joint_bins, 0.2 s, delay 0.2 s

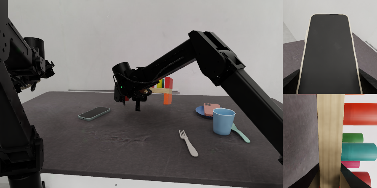R joints 54 138 108 -2 61 -62, 472 76 130, 94 -20 -27, 27 -3 96, 20. L joints 19 62 34 7 -21 -29, 311 480 194, 70 63 -34, 72 -60 35, 75. Camera -355 3 346, 96 10 -27, 10 -99 0

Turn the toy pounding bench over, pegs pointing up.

129 145 156 103 131 142 0 128 128 128 128 128 128 98
